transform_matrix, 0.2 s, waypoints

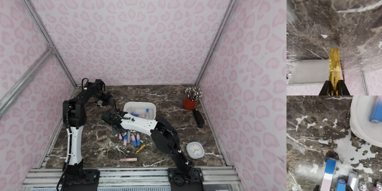R 261 84 79, 29 8 -95, 21 -98 -2, 36. L 475 158 74, 1 -61 -79, 100 -2 3, 16. Camera -115 -56 885, 64 -1 -77, -1 -100 1
right matrix: 0.932 0.210 0.295 0.261 0.194 -0.977 0.082 0.084 0.305 -0.020 -0.952 0.079; gripper: 0.036
left matrix: 0.034 0.999 0.013 0.475 0.793 -0.020 -0.608 0.158 -0.608 0.031 -0.794 0.074; gripper: 0.016

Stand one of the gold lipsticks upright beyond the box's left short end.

right matrix: 0.939 0.076 0.335 0.265 0.073 -0.997 0.023 0.089 0.335 0.003 -0.942 0.069; gripper: 0.037
left matrix: 0.008 1.000 -0.010 0.471 0.783 -0.013 -0.621 0.157 -0.621 -0.003 -0.783 0.071; gripper: 0.000
